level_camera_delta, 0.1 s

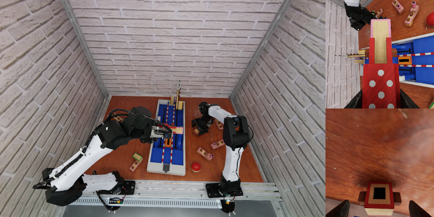R 257 858 483, -24 96 -10, 43 1 -90, 78. L -13 543 316, 58 67 47, -9 62 -78, 46. Camera 890, 1 78 63, 100 -1 0

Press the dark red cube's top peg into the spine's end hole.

R499512499499501500501 L500500500500500500454
